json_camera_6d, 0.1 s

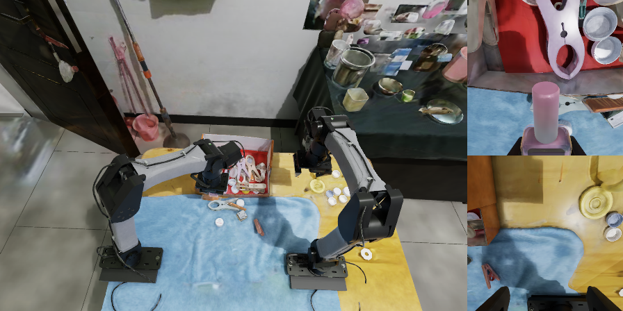R 250 61 860, -3 56 83, 100 5 0, 69. L -70 129 901, -1 55 83, 99 11 -6, 34. Camera 923, 3 -55 -83
{"right": {"position": [0.250, 0.061, 0.860], "rotation": [0.038, -0.828, 0.559, 0.999, 0.045, 0.000], "gripper": 0.069}, "left": {"position": [-0.070, 0.129, 0.901], "rotation": [0.130, -0.827, 0.547, 0.992, 0.113, -0.064], "gripper": 0.034}}

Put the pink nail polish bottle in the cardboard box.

{"right": {"position": [0.250, 0.061, 0.860], "rotation": [0.038, -0.828, 0.559, 0.999, 0.045, 0.000], "gripper": 0.070}, "left": {"position": [-0.080, 0.111, 0.925], "rotation": [0.060, -0.819, 0.571, 0.997, 0.071, -0.004], "gripper": 0.029}}
